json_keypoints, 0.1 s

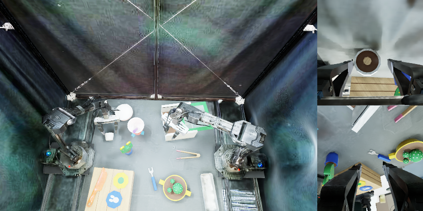R 99 -81 200, -32 16 -93, -63 -78 8, 33. L 158 285 35, -55 -10 -83, 15 -99 2, 65. Camera -210 -10 1220, 43 -1 -90, 2 -100 2
{"right": {"points": [137.1, -100.4, 312.1, 115.2, -60.1, 198.1, 82.0, -101.3, 202.3]}, "left": {"points": [224.0, 297.1, 134.4, 164.5, 243.1, 35.6, 151.5, 326.9, 34.1]}}

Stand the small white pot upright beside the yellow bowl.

{"right": {"points": [137.1, -100.5, 312.0, 115.5, -59.9, 197.9, 81.7, -102.0, 202.2]}, "left": {"points": [220.2, 299.2, 130.7, 159.5, 245.8, 32.2, 145.9, 330.0, 31.9]}}
